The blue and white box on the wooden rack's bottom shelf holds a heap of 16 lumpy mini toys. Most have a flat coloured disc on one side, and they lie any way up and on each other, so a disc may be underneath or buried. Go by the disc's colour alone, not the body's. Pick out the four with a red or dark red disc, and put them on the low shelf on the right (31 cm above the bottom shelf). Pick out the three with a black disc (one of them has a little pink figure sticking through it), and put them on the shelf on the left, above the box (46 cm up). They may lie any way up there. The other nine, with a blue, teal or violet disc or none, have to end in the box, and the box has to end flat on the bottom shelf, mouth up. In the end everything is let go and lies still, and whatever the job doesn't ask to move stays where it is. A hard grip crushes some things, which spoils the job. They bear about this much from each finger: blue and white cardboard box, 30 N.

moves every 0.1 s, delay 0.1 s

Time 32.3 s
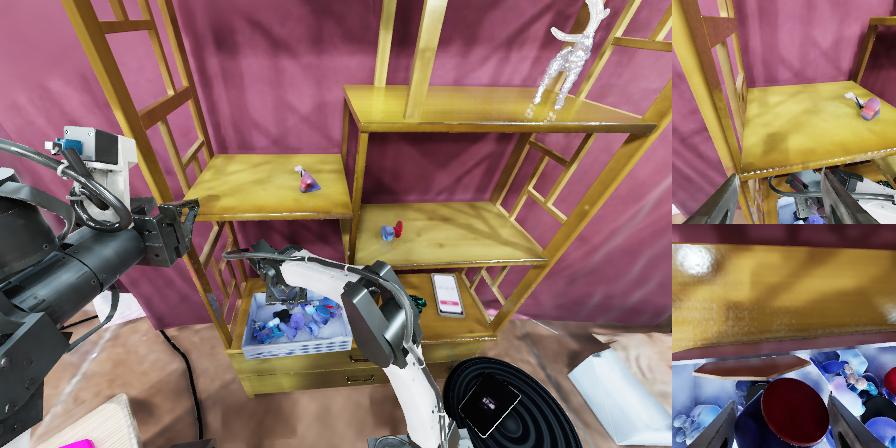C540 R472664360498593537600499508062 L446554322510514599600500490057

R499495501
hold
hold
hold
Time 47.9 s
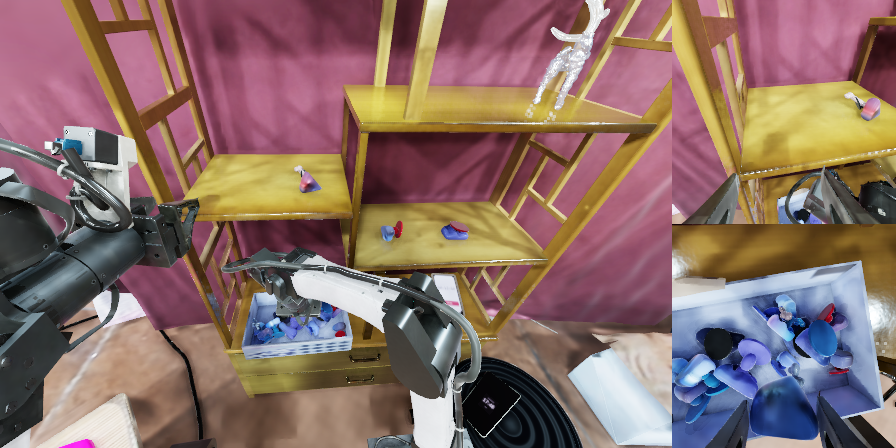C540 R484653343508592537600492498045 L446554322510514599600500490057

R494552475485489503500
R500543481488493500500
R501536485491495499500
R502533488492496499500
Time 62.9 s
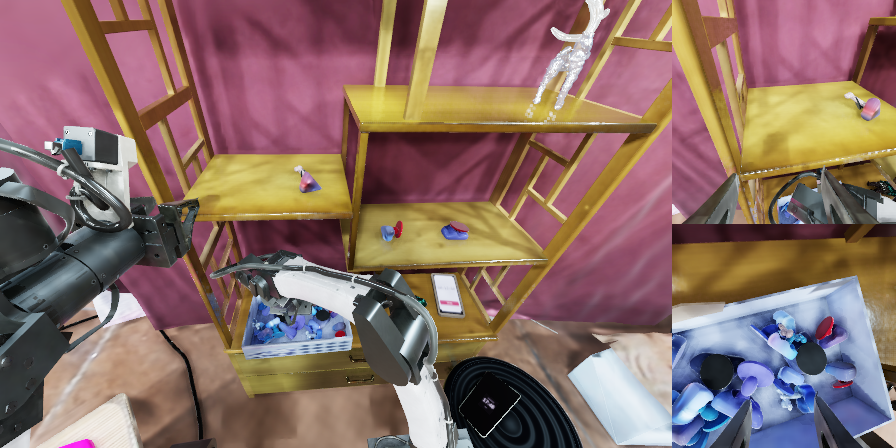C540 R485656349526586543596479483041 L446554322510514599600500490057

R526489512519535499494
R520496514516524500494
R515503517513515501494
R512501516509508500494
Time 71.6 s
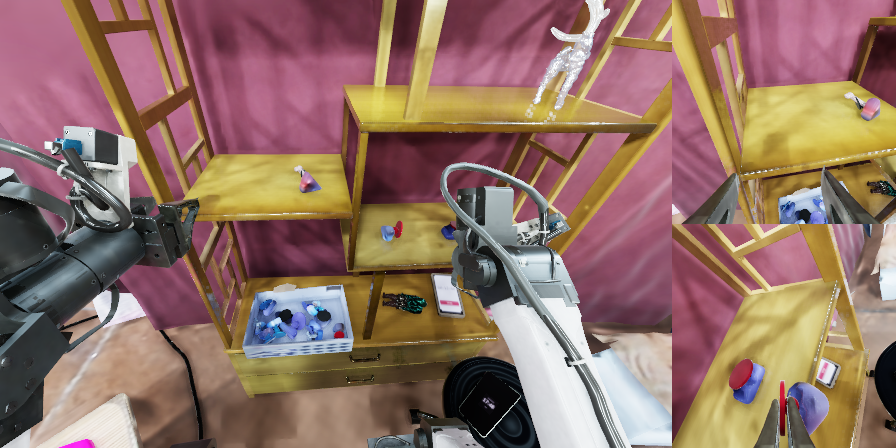C540 R582588342561547564538553424004 L446554322510514599600500490057

R536504568503497510500
R530510558504496510500
R525515550503496509500
R515522534500496507500
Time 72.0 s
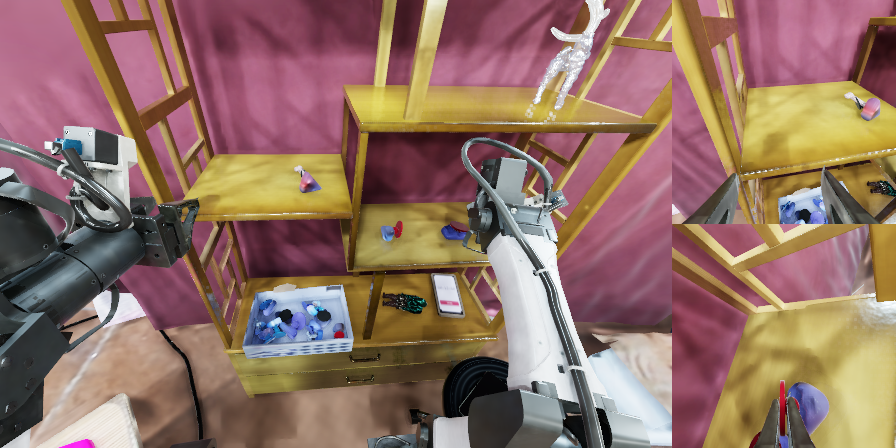C540 R595591362559551563531558424004 L446554322510514599600500490057

R508524523499496504500
R505522514499496503500
R505526510497497502500
R504520508497498502500
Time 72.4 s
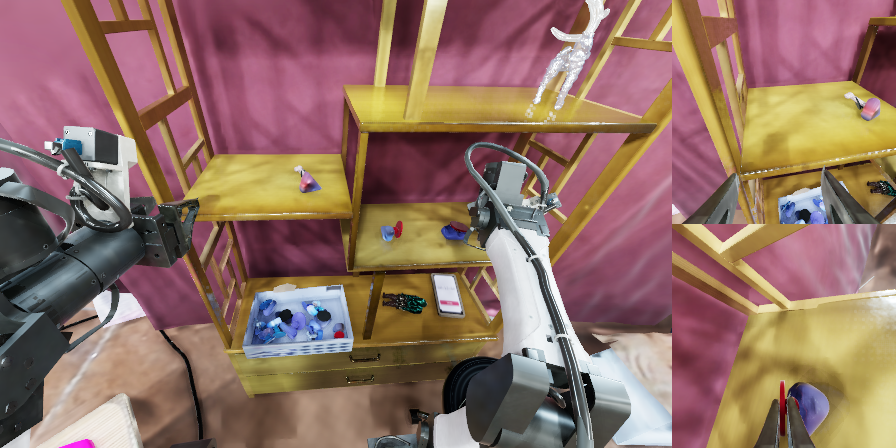C540 R598595368556552565530560426004 L446554322510514599600500490057

R502514507497498502500
R500506503498498501526
R498497501500498501526
R498497501500498501513
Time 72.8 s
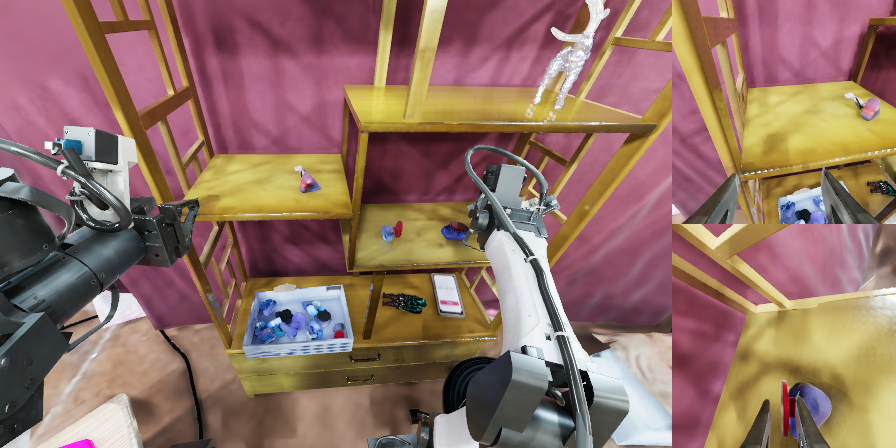C540 R598596368556551565531560426022 L446554322510514599600500490057

R498497502
R499496503
R499497503
R500497503
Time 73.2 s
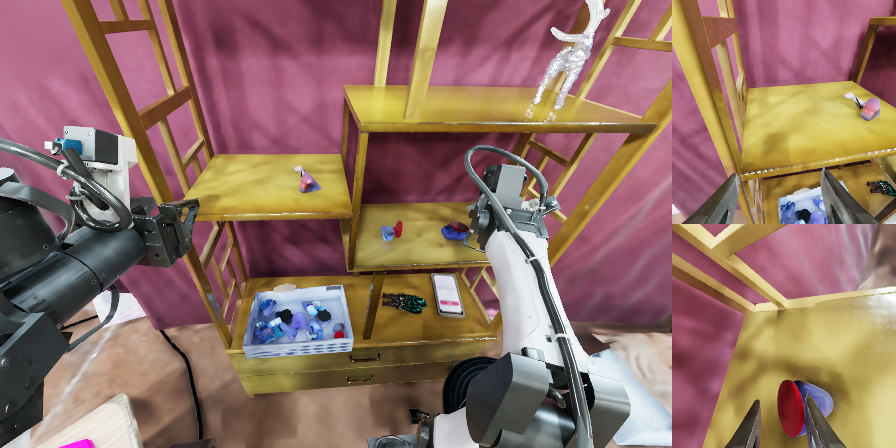C540 R598596368556552565530560426029 L446554322510514599600500490057

R500497503
R499497503
R500498503
R501499502
R501501502
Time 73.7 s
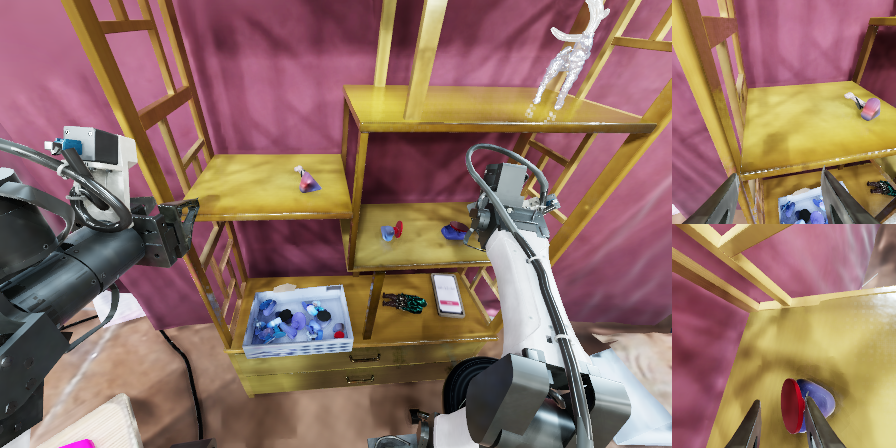C540 R597595368555551566531561427029 L446554322510514599600500490057

R502501501
R502502501
R502502501
R501503501
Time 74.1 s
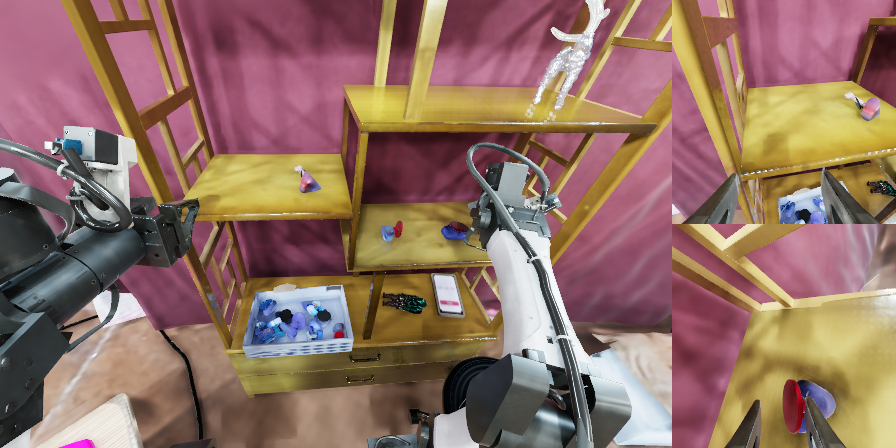C540 R598594368554551567532561427029 L446554322510514599600500490057

R501503501
R500503501
R500502501
hold
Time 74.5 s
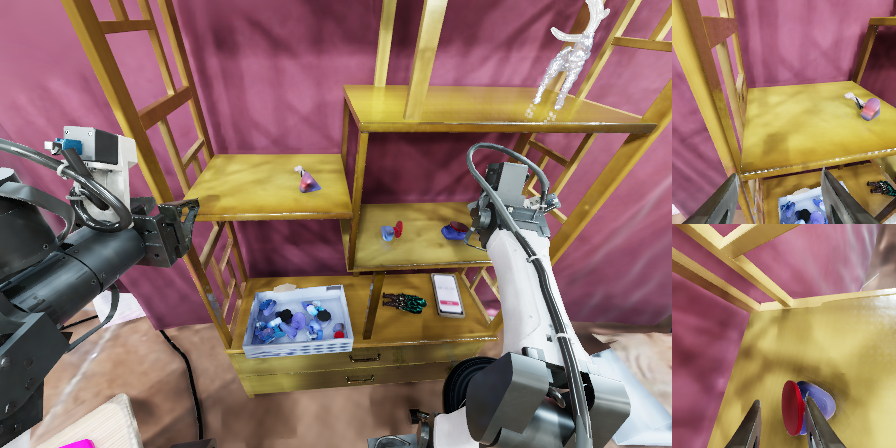C540 R598595369554551566531561427029 L446554322510514599600500490057

hold
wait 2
R489480487503500499500 L508515501497505504500
R478460474505500498500 L515530501495511507500
R475463463503495495500 L523550503492517512500
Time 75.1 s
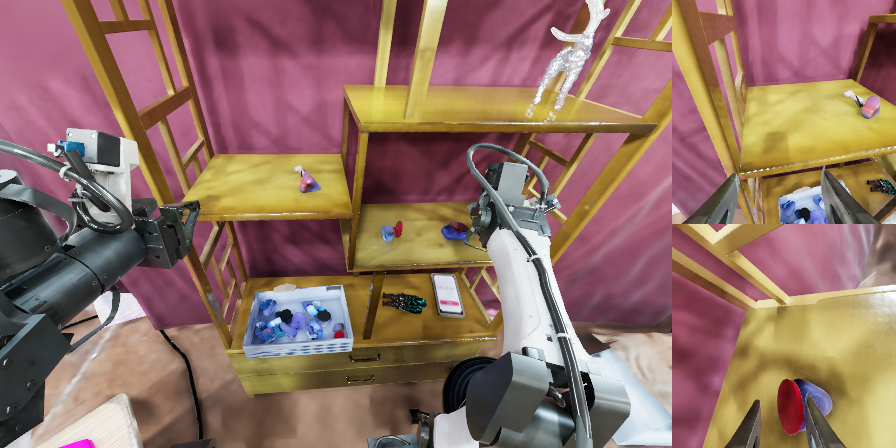C540 R597595367554554565531559425029 L446556322511515598599501489057

R475471458502489493500 L530560505491523515500
R479485461498480487500 L534566507492527518500
R478500470495471483500 L535567508493529519500
R476510474490465481500 L536568510493531519500
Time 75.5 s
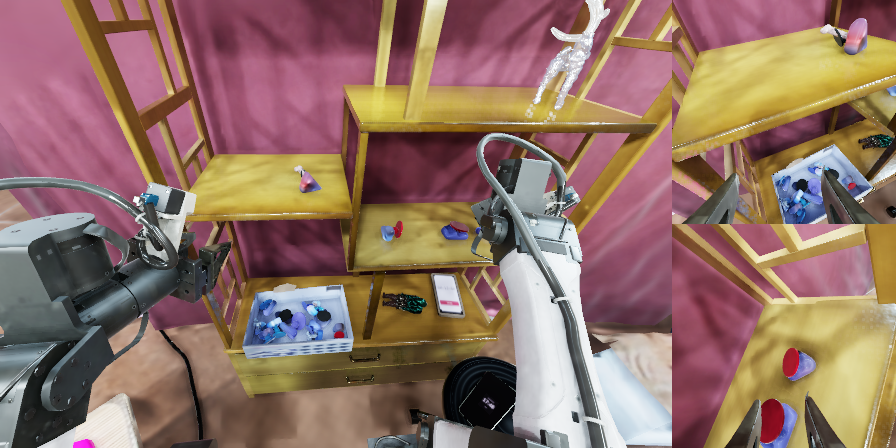C540 R590584354550547573545558432029 L454577324527529592594511468057

R471513473488462480500 L536567511494532518500
R467511474489460479500 L535568513494532518500
R465510476490458479500 L534570515494532517500
R465510478492457478500 L533571516494533517500
